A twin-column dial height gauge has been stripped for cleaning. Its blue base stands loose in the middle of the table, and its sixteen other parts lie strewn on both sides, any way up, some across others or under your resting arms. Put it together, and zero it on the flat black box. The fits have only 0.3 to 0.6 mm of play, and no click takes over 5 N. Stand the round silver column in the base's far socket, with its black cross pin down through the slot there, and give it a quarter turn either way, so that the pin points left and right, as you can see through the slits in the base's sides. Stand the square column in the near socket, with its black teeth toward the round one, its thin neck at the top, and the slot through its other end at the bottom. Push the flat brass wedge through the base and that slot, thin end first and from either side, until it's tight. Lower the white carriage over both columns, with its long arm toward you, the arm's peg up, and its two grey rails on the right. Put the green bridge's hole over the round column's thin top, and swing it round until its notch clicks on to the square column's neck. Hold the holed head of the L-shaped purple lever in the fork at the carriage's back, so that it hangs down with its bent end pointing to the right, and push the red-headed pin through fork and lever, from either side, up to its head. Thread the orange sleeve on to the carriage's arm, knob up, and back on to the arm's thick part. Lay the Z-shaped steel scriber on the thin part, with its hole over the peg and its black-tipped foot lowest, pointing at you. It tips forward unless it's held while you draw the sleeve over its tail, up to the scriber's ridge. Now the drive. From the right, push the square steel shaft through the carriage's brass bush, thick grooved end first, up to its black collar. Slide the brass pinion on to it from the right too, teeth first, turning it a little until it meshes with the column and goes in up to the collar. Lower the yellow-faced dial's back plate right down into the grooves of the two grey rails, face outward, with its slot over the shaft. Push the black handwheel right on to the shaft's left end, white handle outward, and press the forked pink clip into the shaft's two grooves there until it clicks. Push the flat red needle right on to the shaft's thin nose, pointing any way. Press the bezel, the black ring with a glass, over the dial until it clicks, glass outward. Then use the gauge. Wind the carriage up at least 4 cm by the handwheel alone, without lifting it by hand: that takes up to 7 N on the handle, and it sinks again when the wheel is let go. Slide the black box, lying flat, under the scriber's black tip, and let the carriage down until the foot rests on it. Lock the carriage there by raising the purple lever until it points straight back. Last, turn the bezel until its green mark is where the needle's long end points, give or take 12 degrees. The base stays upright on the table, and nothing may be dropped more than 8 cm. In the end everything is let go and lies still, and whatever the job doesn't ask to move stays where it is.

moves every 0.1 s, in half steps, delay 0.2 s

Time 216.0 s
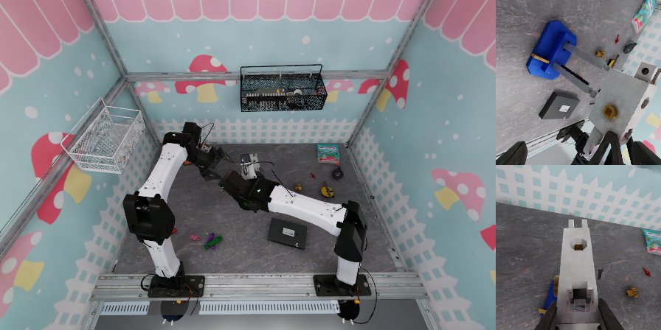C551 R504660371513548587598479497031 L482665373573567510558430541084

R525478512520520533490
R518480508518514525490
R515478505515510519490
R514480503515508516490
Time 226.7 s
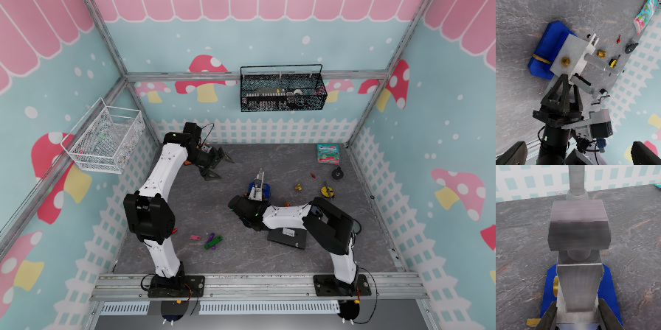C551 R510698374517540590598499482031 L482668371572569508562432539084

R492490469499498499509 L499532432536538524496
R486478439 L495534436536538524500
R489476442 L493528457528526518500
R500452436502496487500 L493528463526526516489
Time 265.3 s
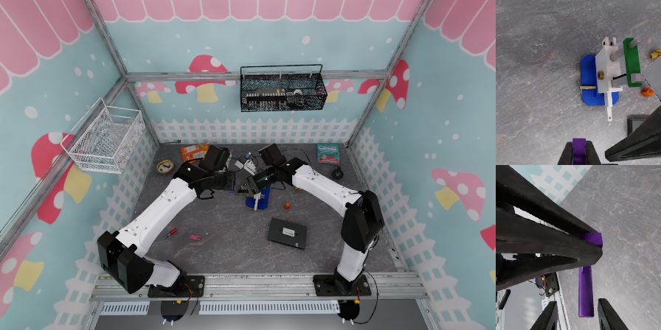C551 R488666351417553481526565571035 L484668361530582548595477479010

R498512504
R500510503
R499508501
hold
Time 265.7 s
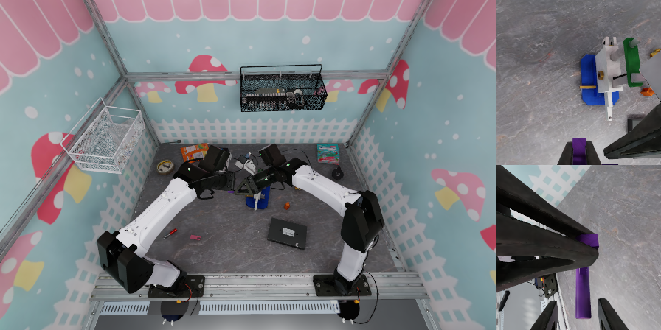C551 R488667352417553482527565571035 L484669361530582548595478479010

hold
R500500500500500500464
R500500500500500500464
R500500500499500501485
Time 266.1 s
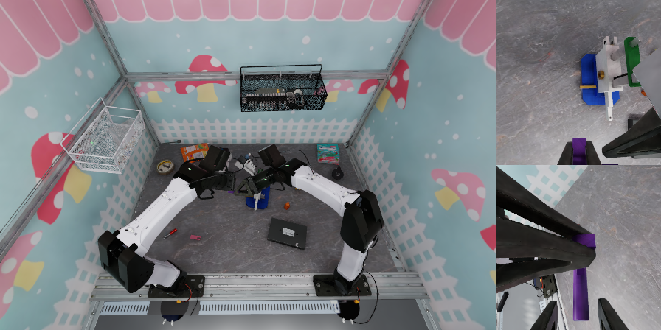C551 R487668352417554483528565570015 L484669361530582548595478479010

R500496497499498501489
R500496497499498501489
R500496497499498501489
R500496497
hold
R500496497
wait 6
R500496500 L501498501501500499514
L501498501501500499512
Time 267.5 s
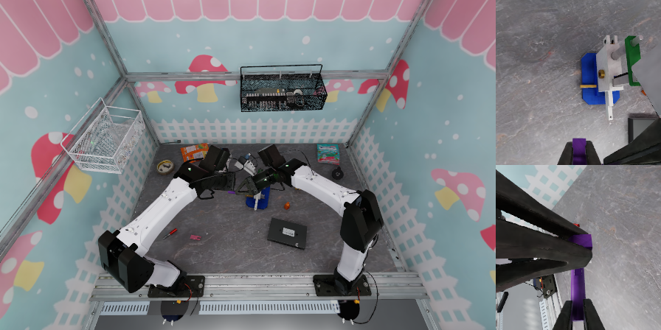C551 R487668352418554483528566570011 L484669361530583548595478479010

L492474486501500499510
R500498506 L482450470
R506500533517504503490 L482452470
R515500557528504506490 L485456473
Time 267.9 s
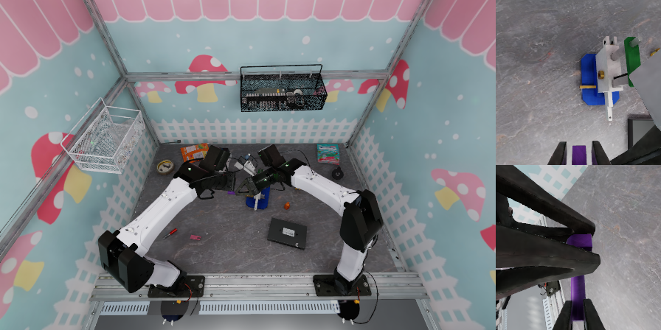C551 R487668351417553480526567569011 L484668360530583547595478479021

R519500576538504508490 L488476478
R523500588544506508490 L491490484
R522498590548504507490 L495490489
R522494587552504509490 L495488489
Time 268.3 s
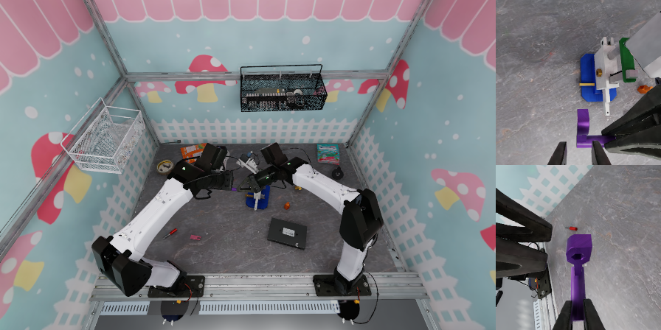C551 R490668358416552486525560576011 L483664358530582548595477479021

R523492588554504507490 L496488490
R527492590555506506490 L497488494
R530496593555506503490 L500490497
R533496593557506502490 L500496500
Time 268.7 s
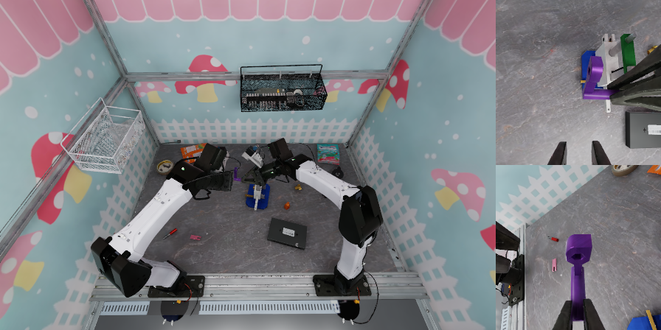C551 R494667368413550497522544587011 L482663357530582548595477479021

R534494589555506500490 L515520519495500491500
R532492583552506500490 L530540538489500483500
R528488570545506498490 L537550548486500480500
R528490567542506498490 L542568559484498477500
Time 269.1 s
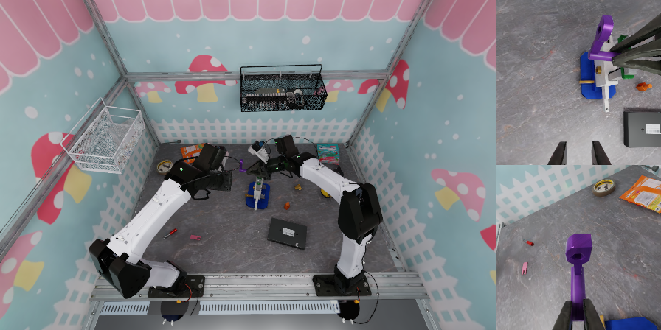C551 R499668378413548508523524594011 L484663357533582547594475478021

R529490569542508498490 L542574562482498473500
R529492566540508498490 L538568555484498474500
R536510570540508495490 L539572556482498470500
R540526575537506493490 L539574556481498468500
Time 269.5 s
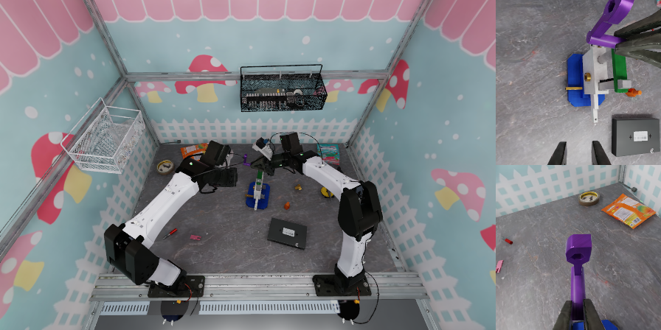C551 R503668385413546516523508597011 L490671365541581541591463481021

R538532569534506492490 L534572550484498471500
R536550562527504491490 L531574548484498471500
R534558553524502491490 L531574545484498471500
R531570548520500489490 L531574548484498468500
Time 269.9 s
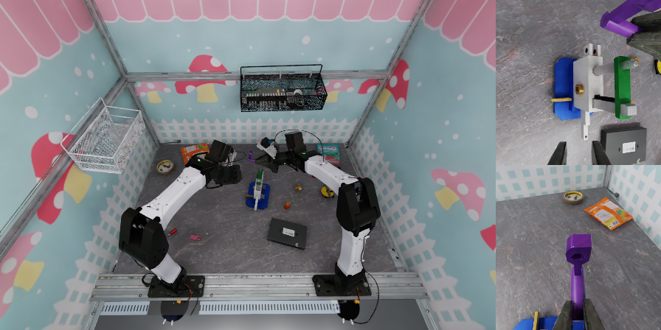C551 R508673393414546523523495597011 L495680372551579535586451485021

R536580543517498489490 L531582545484500471500
R537584539514498489490 L533584541484500474500
R539582535514496492490 L533582538485500476500
R540582531514496492490 L523560528491500481500
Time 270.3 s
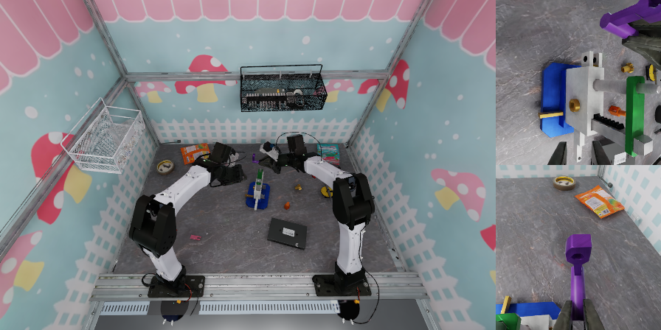C551 R513685399416549524521488597011 L500689378560574529579440490021

R538582525513494493490 L509540516493498487500
R536578521513494493490 L500524508497498491500
R525558512509496495490 L497520506497498494500
R522550506507496496490 L494524503
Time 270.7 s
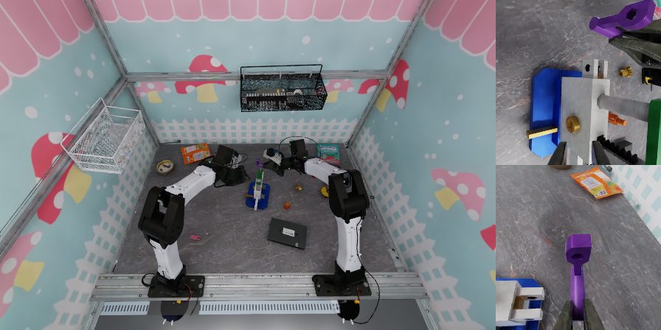C551 R519697403417551524518482597011 L503694381565571527575434491021

R520544501506496497490 L493526501
R521546499506498497490 L493524501
R521548499 L497520500
R514538489 L500514500
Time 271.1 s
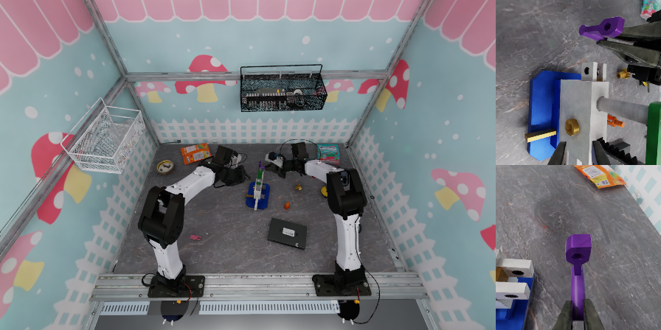C551 R521703404417551524515478596011 L503695381566570528574433492021

R507528485 L501508499
R503520480
R499510482500500500490
R499502482
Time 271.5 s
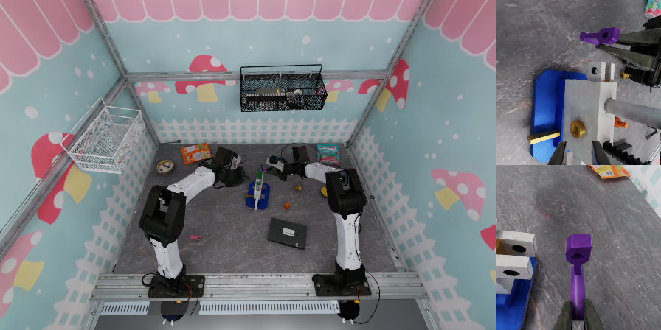C551 R522708402418552524514478597011 L503697381566570527574433493021

R499496482
R499494484
R497484491
R497476497507500502490
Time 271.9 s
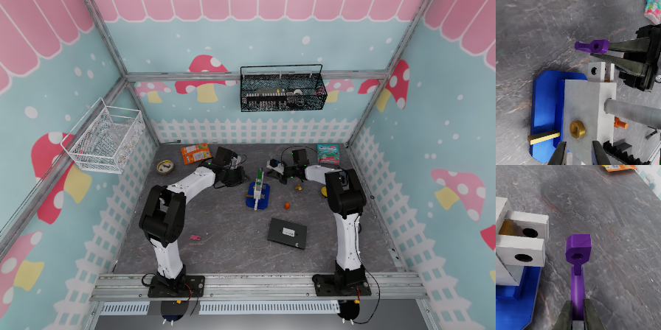C551 R523711400418553522514480597011 L503697381566570527574433493021

R497476497506500500490
R497476497506500500490
R497476497
R496476496
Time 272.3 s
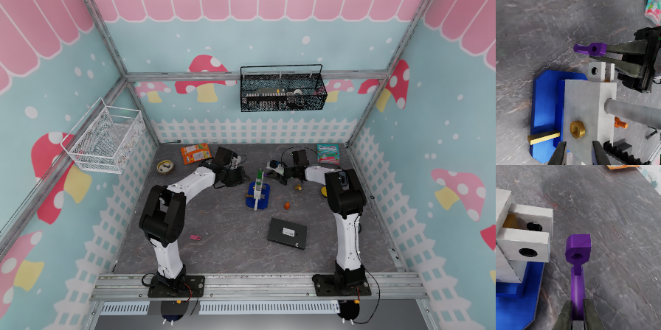C551 R523711400418553523514480597011 L503697381566570527574433493021

R497480497
R497492497
hold
R501510499
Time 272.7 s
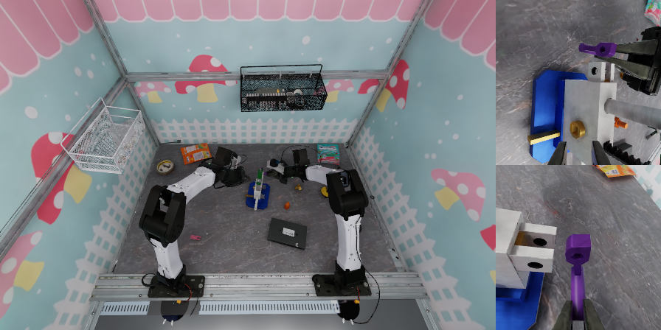C551 R522707399418551524513477596011 L503697381566570527574433493021

R501508501
R503506503
R501504501
R501504501
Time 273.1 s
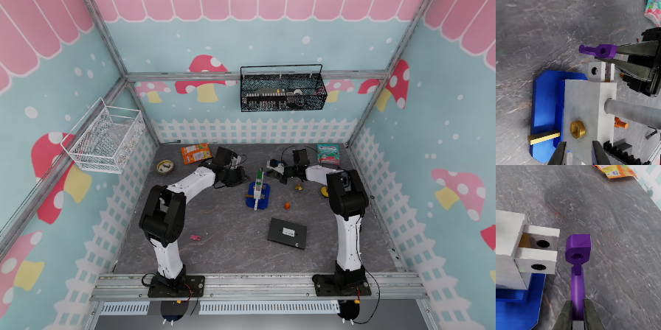C551 R522708399418552524513477596011 L503697381566570527574433493021

R501504501
R501504501
R501504501
hold
R500506497
R497508494
R497508494
R497506494
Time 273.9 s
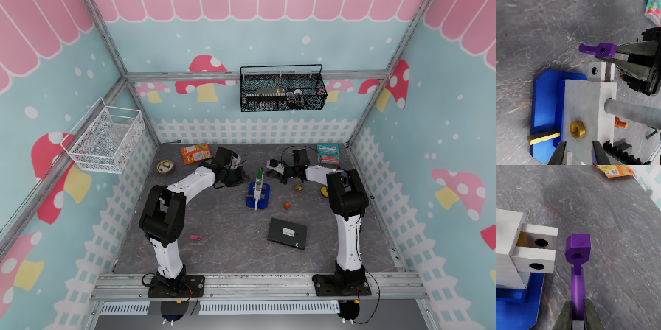C551 R523708399418552524514477596011 L503697381566570527574433493021

hold
hold
hold
hold
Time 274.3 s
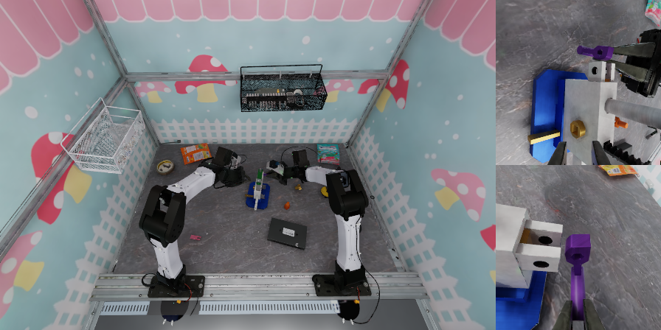C551 R522709399418552524514477596011 L503697381566570527574433493021

hold
R499500496
R500500494499500501490
R499498493
R499494496
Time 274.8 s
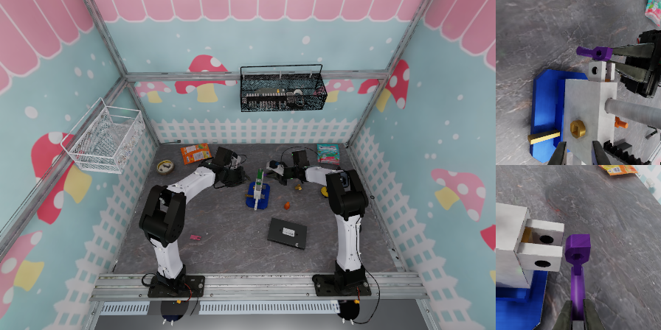C551 R522710398418552524514478597011 L503697381566570527574433493021

R499490499
R499488501
R499488501
R499488501
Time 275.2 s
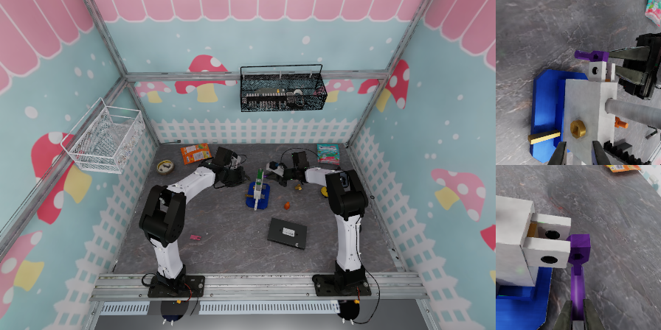C551 R522710397418553523514479597011 L503697381566570527574433493021

R499490501
R499492501
hold
hold
hold
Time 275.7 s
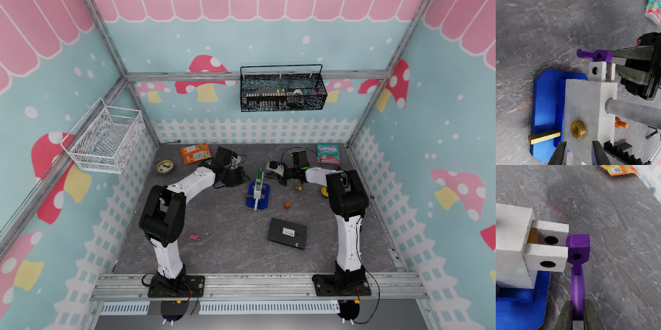C551 R522709398418552524514478596011 L503697381566570527574433493021

R499500499
R500500497
R499500496
R499500493497498500490
R499500493
R497500491
R497500491
R499500490
R500502492
R500502492
R500504492
R500504492
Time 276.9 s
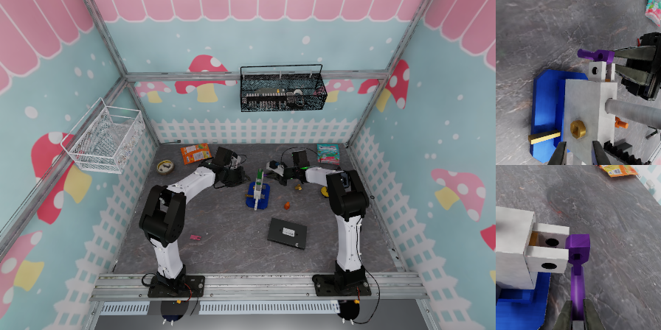C551 R522708397418552524514478596011 L503697381566570527574433493021

R500504492
R499504493
R500502494
hold
hold
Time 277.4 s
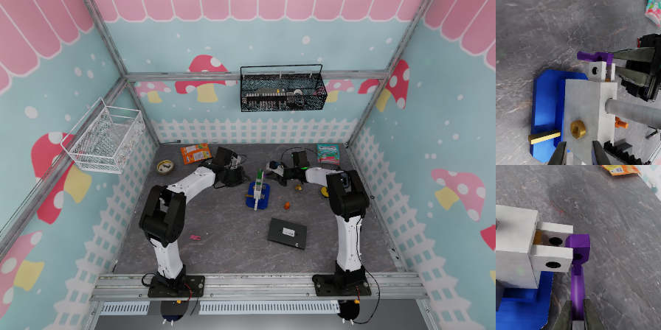C551 R522709397418552523514479597011 L503697381566570527574433493021

hold
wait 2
R499500496
R499500490501500501490
R498500486
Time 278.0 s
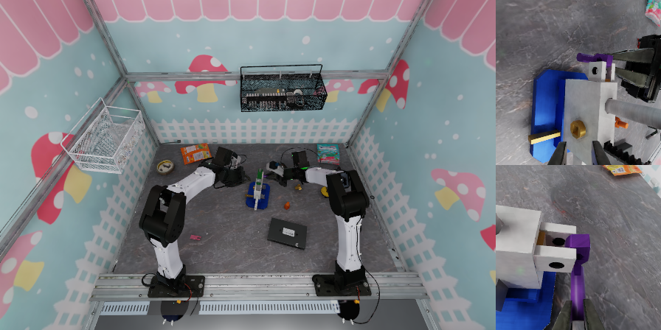C551 R522709396418552522513480597011 L503697381566570527574433493021

R493498487506500503490
R495496494506500503490
R493498498
R492496500
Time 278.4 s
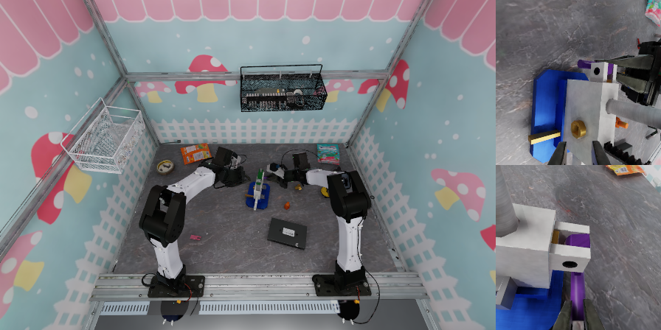C551 R522709394418552523514479597011 L503697381566570527574433493021

R493498498
R492496500
R492496500
R493496498
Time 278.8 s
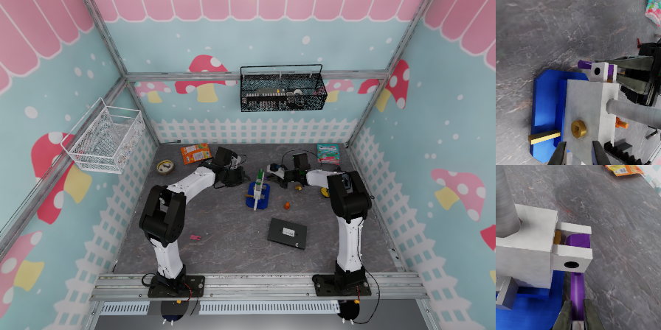C551 R522709394418552523514479597011 L503697381566570527574433493021

R496498501
R501498504
R501498504
R501498504
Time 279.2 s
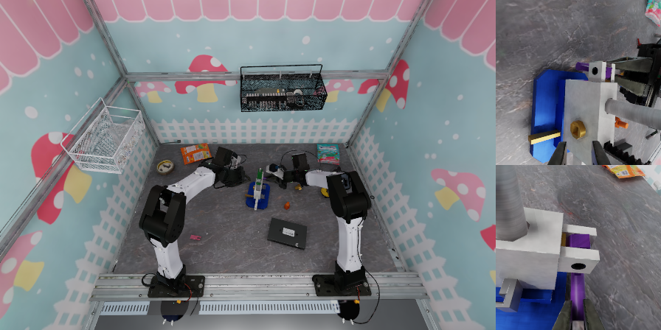C551 R521709393417551523513478597011 L503697381566570527574433493021

hold
hold
hold
hold
R500498503
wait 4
L472510496504506513500
L444524490508510526500
L438524490509512527500
L423528485510514531500
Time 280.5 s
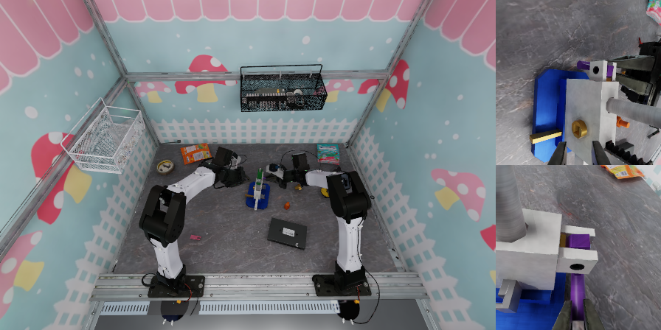C551 R521709393417551523513478597011 L501698381564572526576436491021

L416526478512518536500
L426518477512516533500
L422510472510520534500
L419506469512522536500
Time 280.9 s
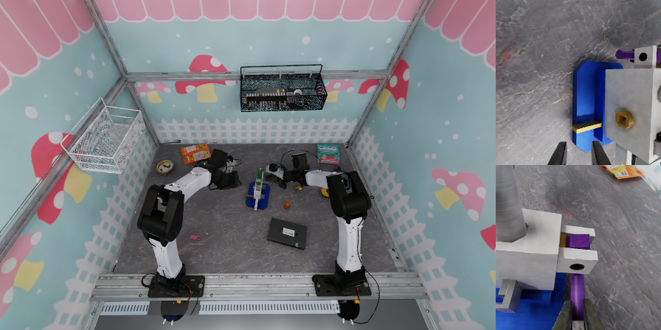C551 R521709393417551523513478597011 L491705379555580524584447486021

L423504471510520531500
L419508464506522533500
L416510461503524535500
L423508463503522533500
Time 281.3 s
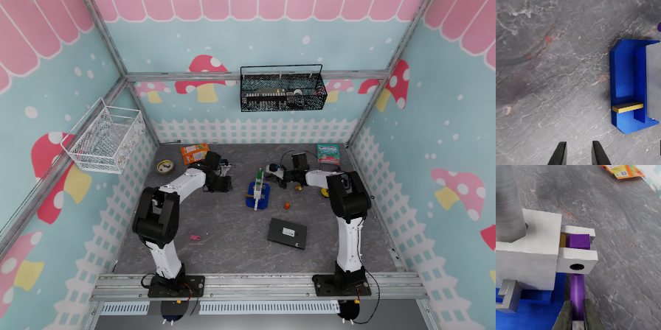C551 R521709393417551523513478597011 L478709375542588522590463475021

L419508455501524533507
L417506450499526534507
L422504453499524531500
L421504448496526531500
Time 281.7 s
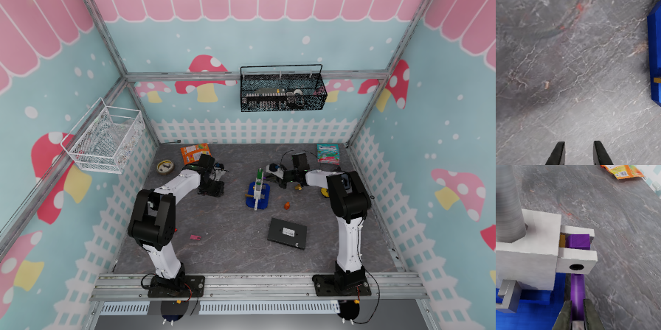C551 R521709393417551523513478597011 L467712370530594518591477466027

L418504445492528532500
L422504447492526529500
L421504440489526529506
L420502433486526529506
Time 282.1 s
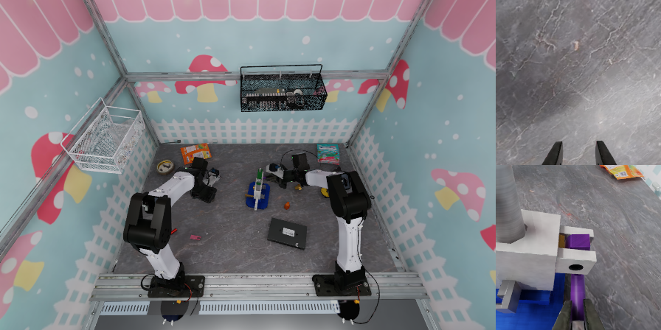C551 R521709394417551523513478597011 L455714364518598512589489456027

L425500436487526527500
L424498431484526526500
L426498427481528526500
L430496429480526525500
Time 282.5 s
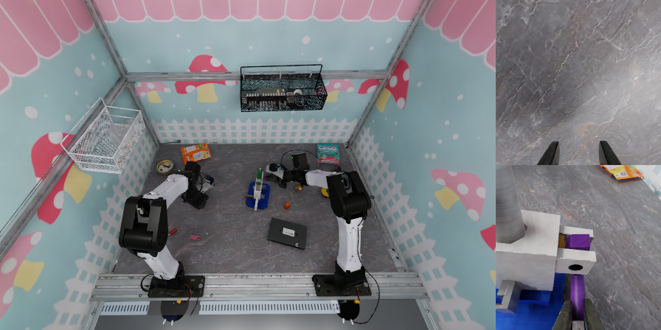C551 R521709394417551523513478597011 L444716357507600505584497446033

L429494422478526523500
L431494422477526522500
L436492420475524521500
L454492439481518515500
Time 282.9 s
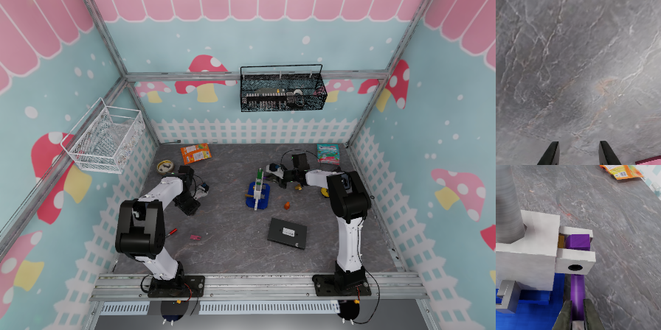C551 R521709394417551523513478597011 L434717348495600496578501437033

L462490445483516514500
L467490448484514509500
L467490448484512509500
L472490450486510508500
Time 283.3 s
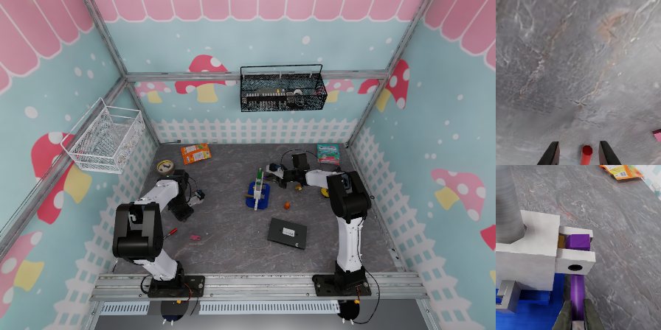C551 R521709394417551523514478597011 L428717342488599489572501431033

L477490456487508507500
L480490458489506505500
L481490463489504505500
L483490461489504505500
